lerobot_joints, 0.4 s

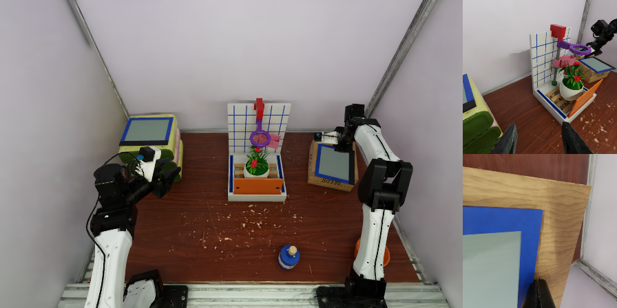R joints -8 135 124 -49 2 -89, 566 -386 105, 43 -8 -90, 89 -15 43, 0. L joints 14 50 43 -9 48 12, 304 248 307, 79 -58 -21, -59 -81 0, 46. Camera -117 54 883, 63 2 -78, 1 -100 -1
{"right_j1.pos": -7.9, "right_j2.pos": 134.7, "right_j3.pos": 123.6, "right_j4.pos": -49.3, "right_j5.pos": 2.4, "right_j6.pos": -88.8, "right_grip.pos": 0, "left_j1.pos": 13.8, "left_j2.pos": 50.4, "left_j3.pos": 43.4, "left_j4.pos": -9.0, "left_j5.pos": 48.2, "left_j6.pos": 12.4, "left_grip.pos": 52}

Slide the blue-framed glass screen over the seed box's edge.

{"right_j1.pos": -7.3, "right_j2.pos": 131.0, "right_j3.pos": 120.9, "right_j4.pos": -55.3, "right_j5.pos": 2.8, "right_j6.pos": -87.7, "right_grip.pos": 0, "left_j1.pos": 13.8, "left_j2.pos": 50.4, "left_j3.pos": 43.4, "left_j4.pos": -9.0, "left_j5.pos": 48.2, "left_j6.pos": 12.4, "left_grip.pos": 52}
